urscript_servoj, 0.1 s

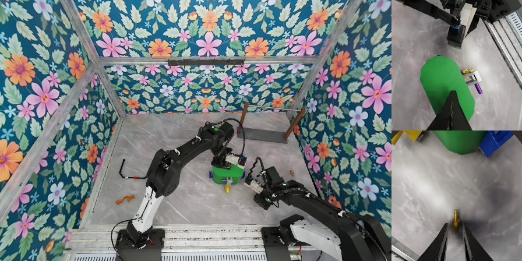R joints 20 60 21 -36 -7 -25, 160 -226 17, 18 19 -96, 72 -70 0, 26. L joints -45 126 115 -69 29 72, 266 -82 130, -25 -43 -87, -87 50 0, 0. Camera -114 71 888, 63 0 -78, -2 -100 -1
servoj([0.3520, 1.0505, 0.3716, -0.6274, -0.1243, -0.4277]) # right
rq_move(184) # right
servoj([-0.7882, 2.2023, 2.0024, -1.2064, 0.4983, 1.2499]) # left
rq_move(255) # left

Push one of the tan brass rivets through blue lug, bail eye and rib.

servoj([0.3496, 1.0521, 0.3696, -0.6323, -0.1205, -0.4325]) # right
rq_move(183) # right
